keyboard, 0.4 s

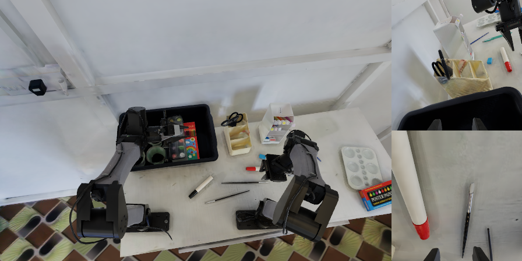R 262 837 258, -31 95 -3, 4 -2 -100, 31. L -49 686 375, 96 21 19, 10 39 -92, 29. Camera 900, -1 87 49, 100 2 0

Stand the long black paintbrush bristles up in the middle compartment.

R> a12 f7 s9 j1 L> x1
